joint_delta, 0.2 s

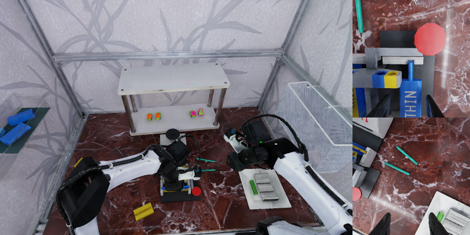R joints 13 65 58 -56 -6 -11, 255 -229 183, 40 19 -89, 42 -91 -1, 45. L joints -50 104 73 -44 8 36, 218 -5 78, 3 -28 -96, -100 -2 -2, 45. Camera -116 22 828, 70 -4 -72, -6 -100 0

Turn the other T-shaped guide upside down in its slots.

R500500500500500500501 L501521487516502501501
